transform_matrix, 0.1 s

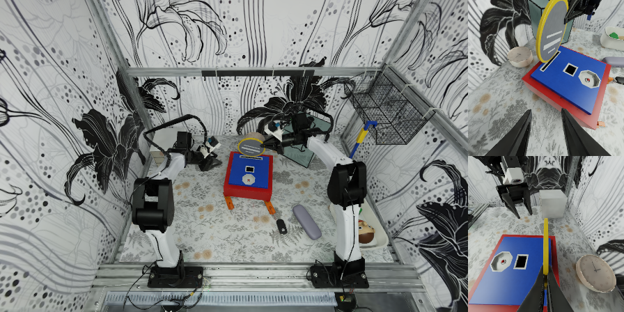R 494 -48 210, 13 90 -41, 99 -14 2, 6. L 440 166 171, 37 -73 -57, -89 -45 1, 41. Camera -137 80 901, 63 1 -77, 0 -100 -1
right matrix: 0.035 0.990 0.134 0.494 0.413 -0.136 0.900 -0.048 0.910 0.023 -0.414 0.210; gripper: 0.006
left matrix: 0.265 -0.892 0.367 0.440 -0.506 -0.452 -0.734 0.166 0.821 0.009 -0.571 0.171; gripper: 0.041

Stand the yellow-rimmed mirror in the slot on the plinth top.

right matrix: 0.035 0.988 0.151 0.492 0.415 -0.152 0.897 -0.050 0.909 0.031 -0.415 0.210; gripper: 0.000
left matrix: 0.263 -0.893 0.366 0.440 -0.507 -0.451 -0.735 0.166 0.821 0.008 -0.571 0.171; gripper: 0.040
